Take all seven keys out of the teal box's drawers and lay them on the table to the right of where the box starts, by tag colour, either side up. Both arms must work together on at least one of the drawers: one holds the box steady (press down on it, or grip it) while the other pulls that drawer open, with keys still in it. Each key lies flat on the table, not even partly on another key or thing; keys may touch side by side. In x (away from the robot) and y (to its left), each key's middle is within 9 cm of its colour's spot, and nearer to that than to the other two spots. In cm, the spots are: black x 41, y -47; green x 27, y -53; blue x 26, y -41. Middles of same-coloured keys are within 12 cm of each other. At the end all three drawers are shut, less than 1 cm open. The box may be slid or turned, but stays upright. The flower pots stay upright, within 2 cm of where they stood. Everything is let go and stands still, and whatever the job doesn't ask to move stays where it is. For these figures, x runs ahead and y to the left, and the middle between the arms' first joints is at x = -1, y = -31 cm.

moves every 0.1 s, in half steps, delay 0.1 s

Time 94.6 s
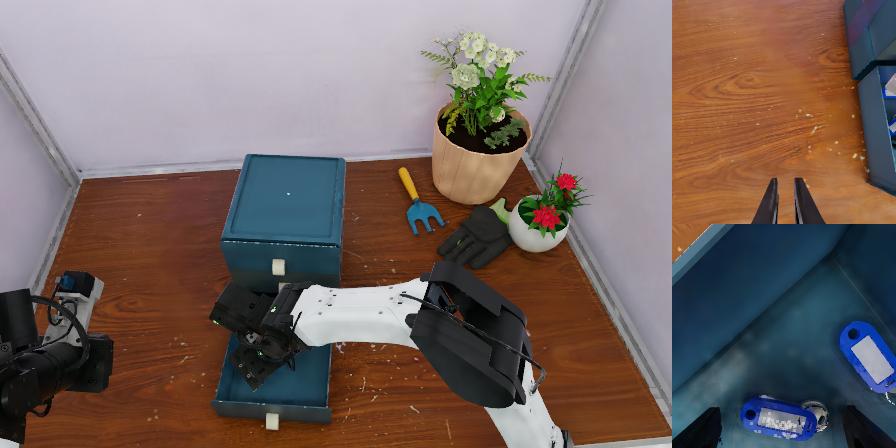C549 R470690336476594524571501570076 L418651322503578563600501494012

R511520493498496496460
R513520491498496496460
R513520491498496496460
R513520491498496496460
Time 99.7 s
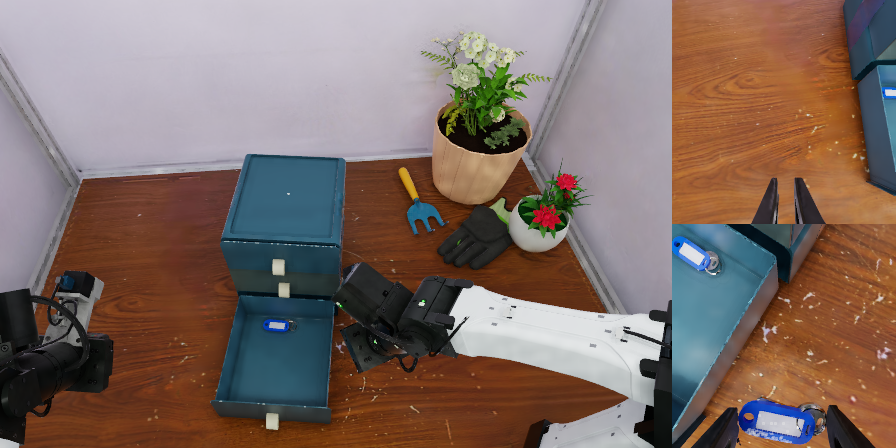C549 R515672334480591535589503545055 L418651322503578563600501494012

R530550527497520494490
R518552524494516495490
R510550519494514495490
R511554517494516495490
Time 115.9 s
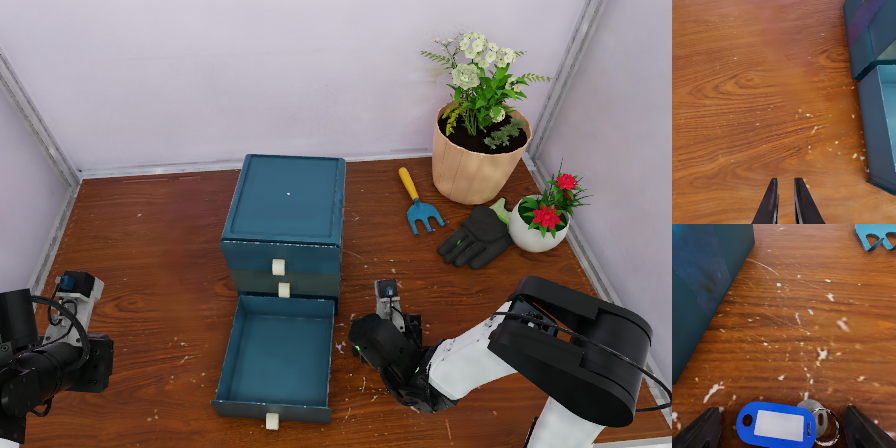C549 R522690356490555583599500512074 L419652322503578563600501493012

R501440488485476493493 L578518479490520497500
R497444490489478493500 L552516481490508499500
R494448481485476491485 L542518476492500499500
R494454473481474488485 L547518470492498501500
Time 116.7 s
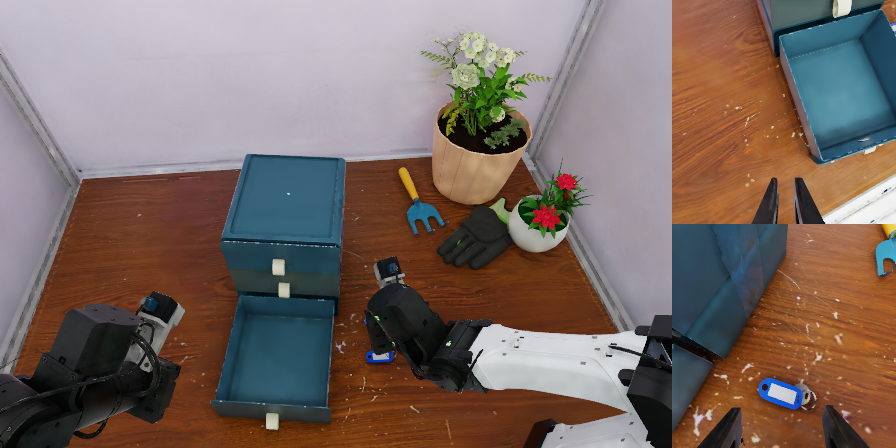C549 R522675351477566572595499531048 L443656315522582554594498465012

R501438462481470488493 L542540456500506504500
R501442472487476493500 L525526470
R501442470487476493500 L518530480504494500500
R503446464483474490500 L518538484506496501500
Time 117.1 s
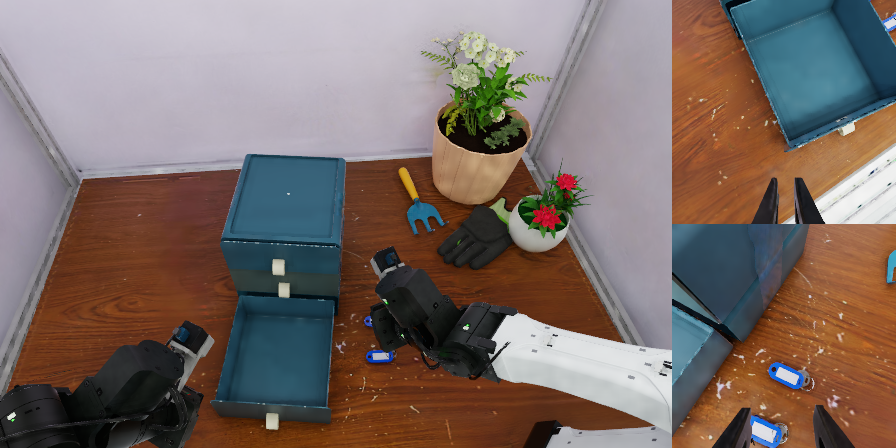C549 R522668348472572564591498542038 L452662307526584549590498456012

R504432460483470490500 L532554475506506501500
R503436470488476495500 L526536484506502497500
R505442464486474495500 L528536497509498493500
R510452461485472493500 L536542503511500493500
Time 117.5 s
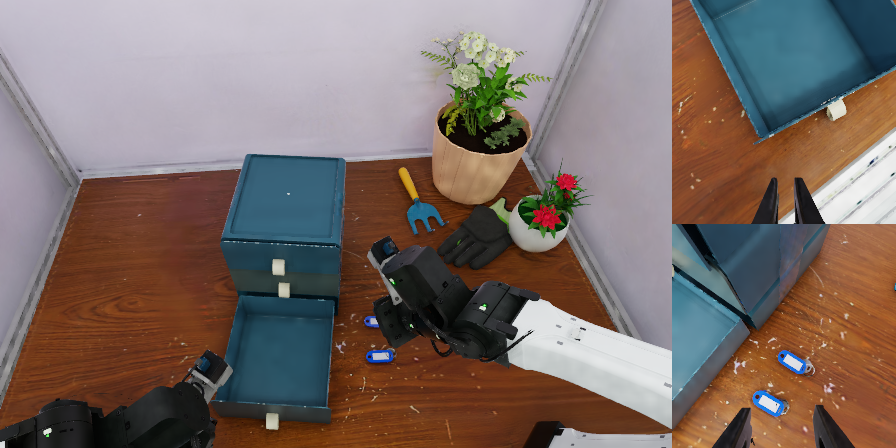C549 R522660344468577555585498553038 L456671302528585545586499449012

R510444457483470492500 L544560500511506495500
R505448464488474497500 L538542503509504495500
R505462472494482499500 L532520541519492490500
R504480480496488500500 L529502577528482484500
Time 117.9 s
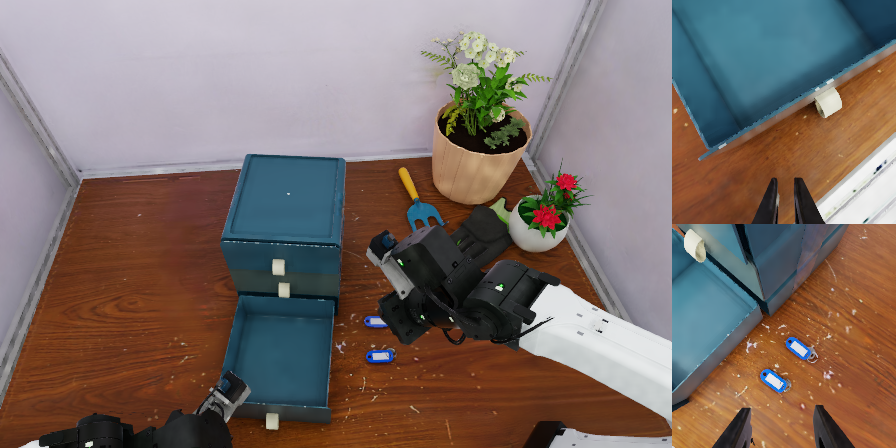C549 R523654340465582545579500562038 L461681300530585544583500444012

R503484486498494500500 L524500585529482487500
R501480494 L518494594533480489500
R500476498 L521482600537480487500
R498476498504498504500 L517478602537478485500
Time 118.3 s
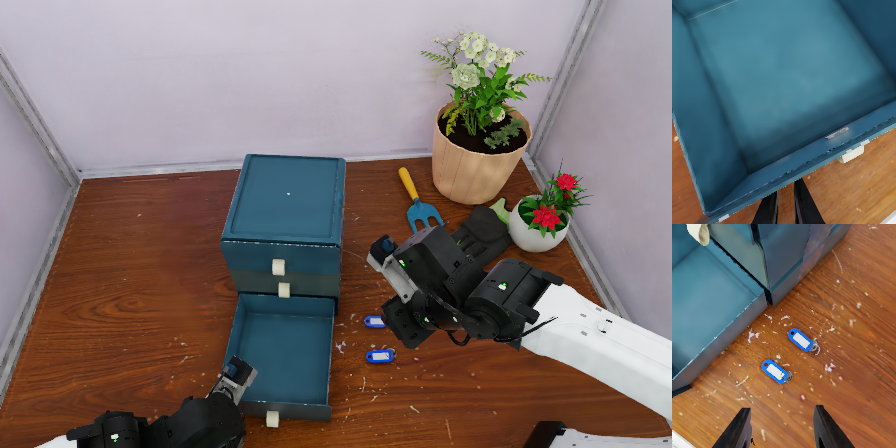C549 R524655338466584542577500564038 L463684310529579554588501452012

R498474500504498504500 L516474610541476486500
R496474500506498505500 L516470612541476486500
R496474500506498505500 L516468610541476486500
R496474500506498505500 L516464612544474484500
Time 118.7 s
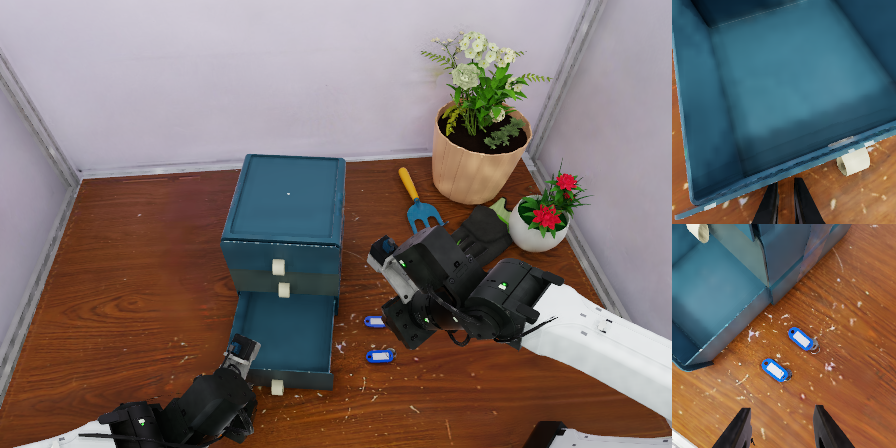C549 R524655338466584541577500564038 L465686323524571566592504462012

R496474500506498505500 L514462614546474482500
R496474500503498506500 L512458612546474482500
R496476500504498504500 L510456613546472482500
R496478500504498504500 L510452615546472482500
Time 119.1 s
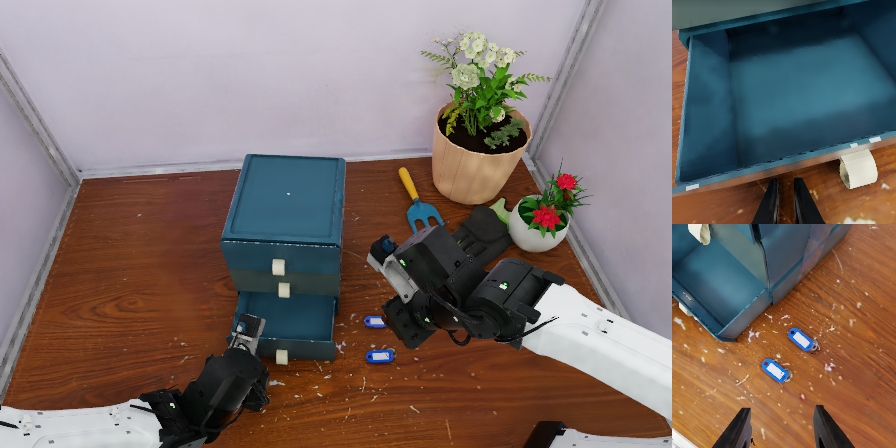C549 R524655338466584542577500564038 L466688336519561577596505473012

R498478500504498504500 L510450611544472482500
R498480500 L514444608544476482500
R498480500 L515442600542480484500
R498480500504500504500 L510448591535482487500
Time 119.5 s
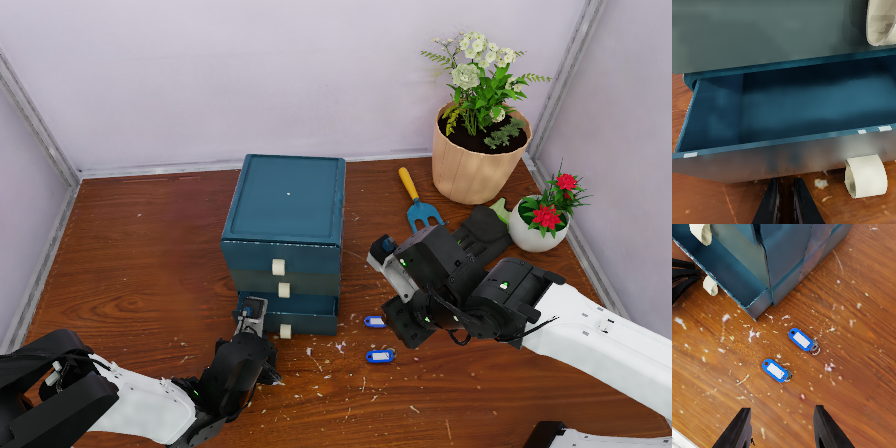C549 R524654338465584542577500564038 L467689349512551585598505483012

R498480500504500504500 L506454587533482489500
R498480500 L504456565527486490500
R498480500 L500462544521488494500
R498480500 L496462498516492495500
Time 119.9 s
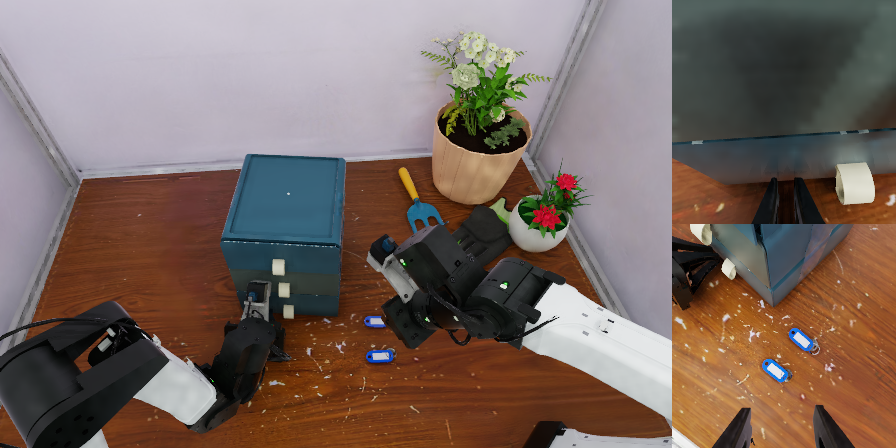C549 R524654338465584542576500564038 L469688358509543590599503489012

R498482502 L497460466514492495500
R498488500 L492460451514492495500
R498496500 L506442452511492495519
L513428467509488495519
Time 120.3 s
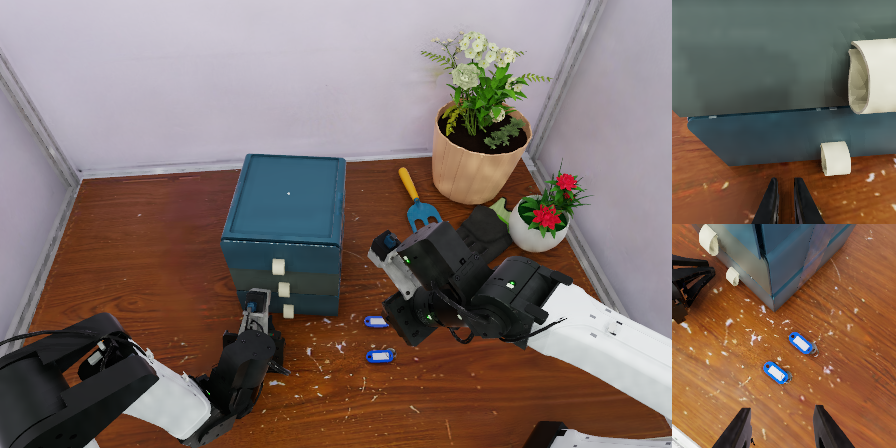C549 R523652338464583543576500564038 L469685352510539591599503488016

L518422474506488497511
L509446485502488498500
L503460494500488504522
L500470498497488506521
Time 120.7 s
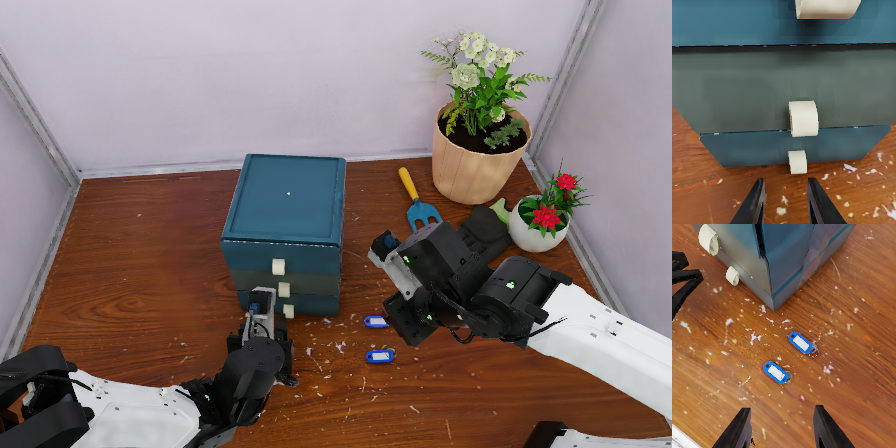C549 R523652338464583543576500564038 L474674347511535593599500488035

L506462499500490504511
L510454501502492500500
L506460501502492500500
L502466502502492500500
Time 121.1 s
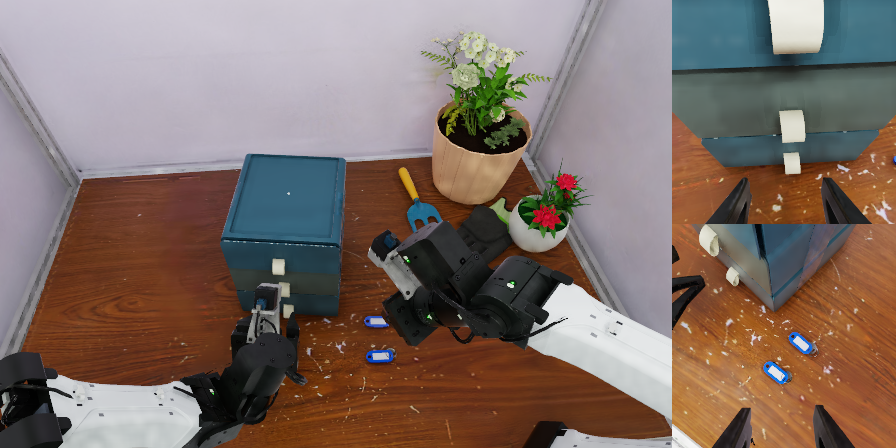C549 R523652338464583543576500564038 L476670347510537593599501489051

L502468502502492500500
L502466502502492498500
L504464502504492498500
L504462502504492498500
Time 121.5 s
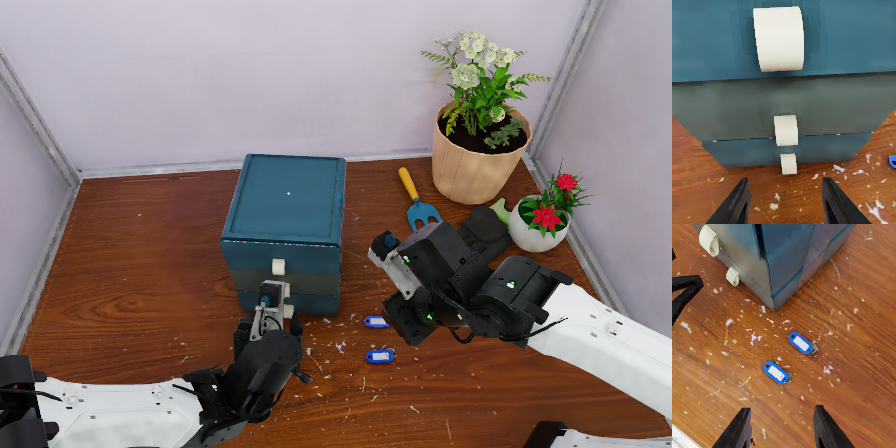C549 R523652338464583543576500564038 L478668346509538592599503490051

L502466504504492498500
L497470506504492496500
L495474506504494496500
L495476506506494497500
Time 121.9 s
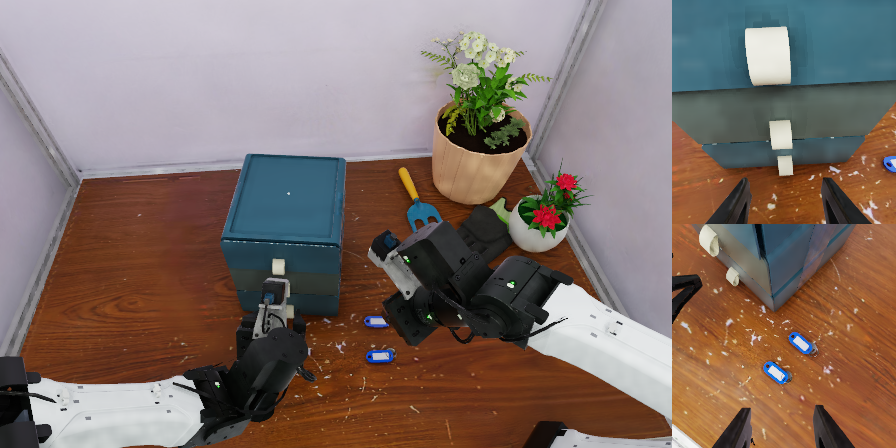C549 R523652338464583543576500564038 L479667346508538592599503490051

L495476506506494497500
L497476506506494497500
L497476506506494497500
L497476506506494497500
L495476506506494497500
L497476506506494497500
L497478506504494496500
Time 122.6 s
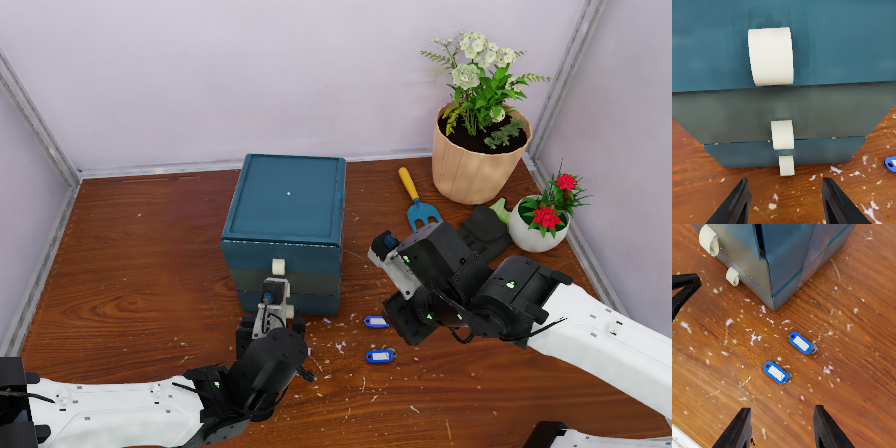C549 R523652338464583543576500564038 L478667346507538592599504491051

L500478504504496496500
L500478504504496496500
L500480504504496496500
L500482504504496496500
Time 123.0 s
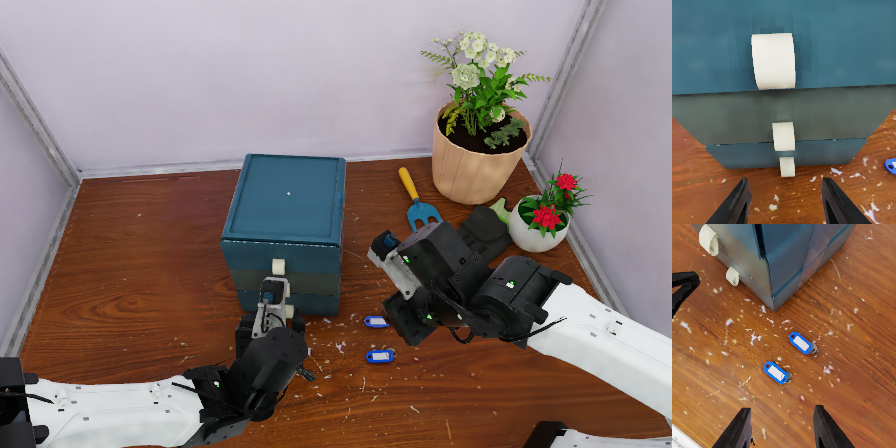C549 R523652338464583543576500564038 L478666346507538592600503491051

L500482504504496496500
L500482504504496496500
L500482504504496496500
L500482504504496496500
L500484504502496496500
L500486502
L500494502
